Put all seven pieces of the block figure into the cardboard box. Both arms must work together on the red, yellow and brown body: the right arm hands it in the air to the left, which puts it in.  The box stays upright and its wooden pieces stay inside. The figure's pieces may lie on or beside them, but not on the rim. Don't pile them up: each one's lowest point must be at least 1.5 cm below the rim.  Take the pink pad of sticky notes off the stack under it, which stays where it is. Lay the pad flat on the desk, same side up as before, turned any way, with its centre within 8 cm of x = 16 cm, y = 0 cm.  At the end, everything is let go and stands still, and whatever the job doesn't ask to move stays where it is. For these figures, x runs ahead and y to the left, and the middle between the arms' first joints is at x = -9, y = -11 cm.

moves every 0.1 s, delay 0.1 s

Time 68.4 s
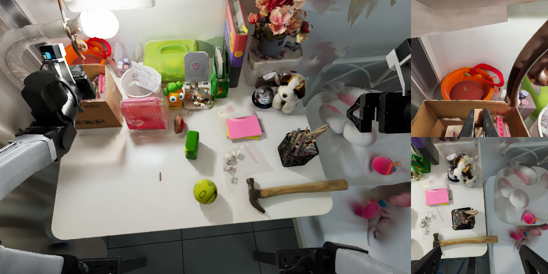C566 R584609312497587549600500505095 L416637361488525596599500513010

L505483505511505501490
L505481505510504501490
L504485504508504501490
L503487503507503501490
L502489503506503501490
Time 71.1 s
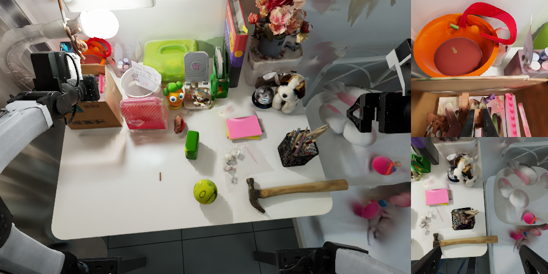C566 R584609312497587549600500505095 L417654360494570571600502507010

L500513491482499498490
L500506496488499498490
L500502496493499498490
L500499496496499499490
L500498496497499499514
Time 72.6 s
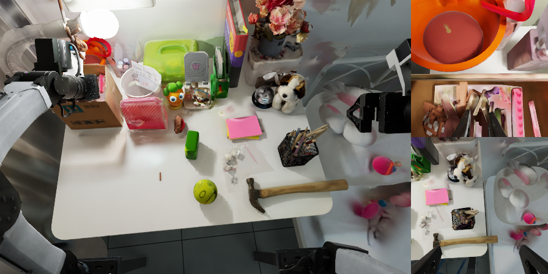C566 R584609312497587549600500505095 L417658359495582556600501507021

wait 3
L500492506508500500500
L500485512514499501500
L500482512518499501500
L500478509519499501500
L501469508521500501500
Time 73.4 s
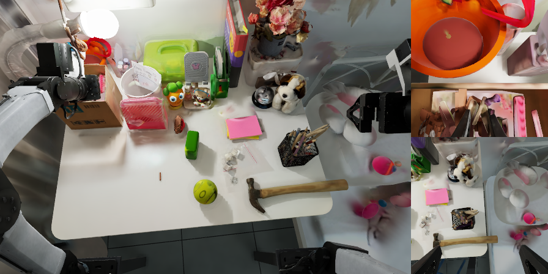C566 R584609312497587549600500505095 L417659360495578562600500508021

L501463509522500501500
L501462509523500502500
L501464508523500502500
L501467506522500502500
L501467505521500502500
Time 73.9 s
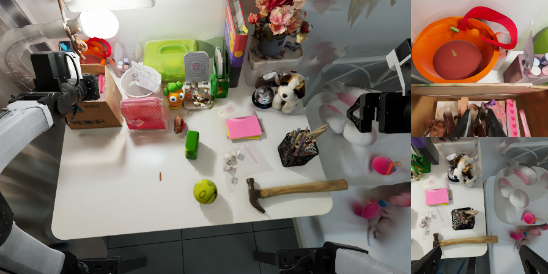C566 R584609312497587549600500505095 L417653362495564577600499508021

L501466505521499503500
L501464504521499503500
L501463503522499503500
L500463502522499503500
L500460501523499503500
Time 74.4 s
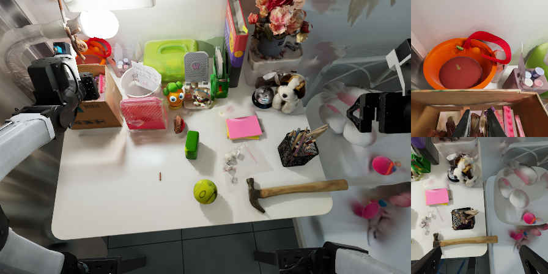C566 R584609312497587549600500505095 L416649364493549587600499508021

L500457501525499503500
L500455499526499503500
L499454497526499503500
L498462492520499503500
L498468488513498503500
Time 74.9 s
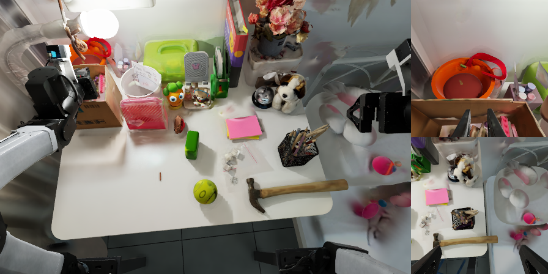C566 R584609312497587549600500505095 L416643364493532594600498508021

L502486470495497502500
L506501453479496500500
L518510430466496499500
L531519415457496497500
L544519414455497496500
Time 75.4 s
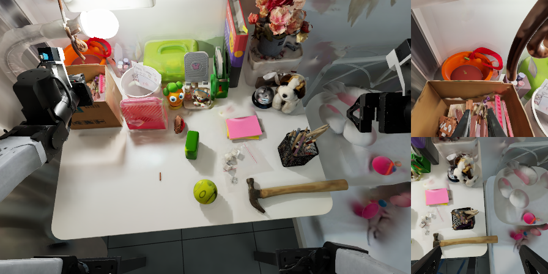C566 R584609312497587549600500505095 L419638351491545589599498511021

L548516416456497496500
L548523421457497497500
L547531422458496497500
L543542426459495498500
L541552430459495499500
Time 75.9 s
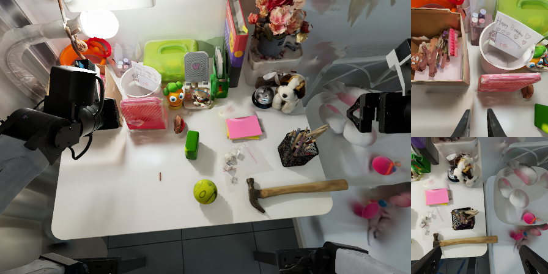C566 R584609312497587549600500505095 L444640327500580560599494508021

L539556432459495500500
L542553434461496500500
L542547442465497500500
L542543448469497500500
L528538461477498501500
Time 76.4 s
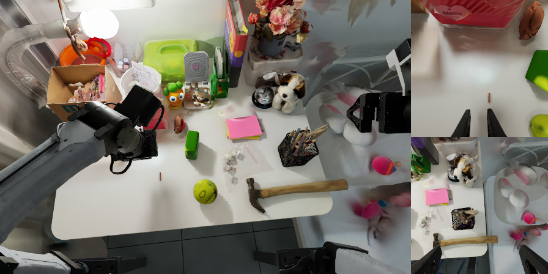C566 R584609312497587549600500505095 L465662306501599512599498511021

L516533471485500502500
L504519481491500502500
L499510486495500502500
L496506488496500502500
L495506488497500503500
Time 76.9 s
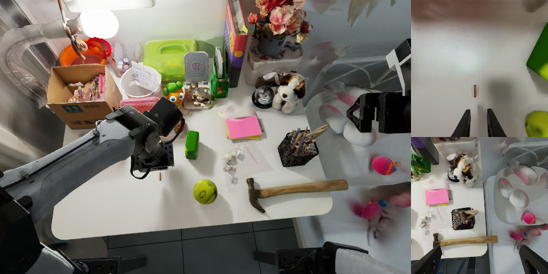C566 R584609312497587549600500505095 L470669302502600502599498512021

L495506488497501503500
L494506489497501503500
L495504490497501503500
L497501493
L497500495
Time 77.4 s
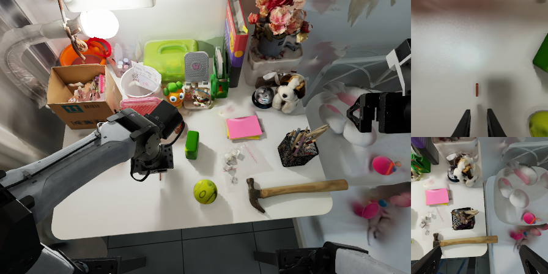C566 R584609312497587549600500505095 L470670300501600500599499512021

L497500496
L497500498
L498499499
hold
hold
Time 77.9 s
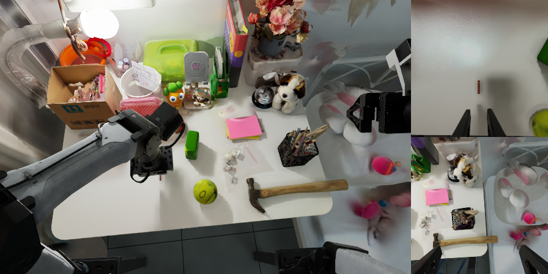C566 R584609312497587549600500505095 L469670298499600499599501512021

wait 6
L503508504502500499500
L505517508504501498500
L505524507503501498500
L505527506
L505525506
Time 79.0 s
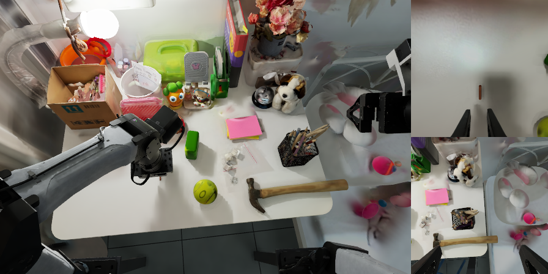C566 R584609312497587549600500505095 L469674298499600500599501512021

L504523504500501499500
L503519503
L501516501499501500500
L501512501
L502510501
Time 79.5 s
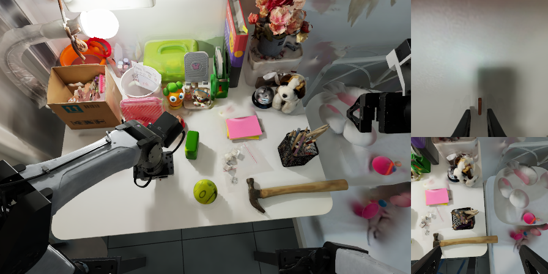C566 R584609312497587549600500505095 L469680298499600500599501512021

L502508502
L502507502
L501507501
L501507501
L501506501
